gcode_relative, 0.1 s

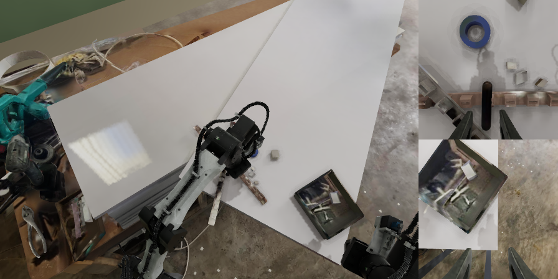R 307 -258 325, 53 -2 -85, -5 -100 -1, 42. L 417 107 263, 27 -13 -95, -47 -89 -1, 31. Camera 97 52 970, 46 21 -86, 42 -91 0

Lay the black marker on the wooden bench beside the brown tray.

T1 G91 G1 X0.0 Y0.0 Z0.0 A0.0 B0.0 C0.0 S42.5
T2 G91 G1 X1.1 Y-0.1 Z-2.9 A0.0 B0.0 C0.0 S29.3
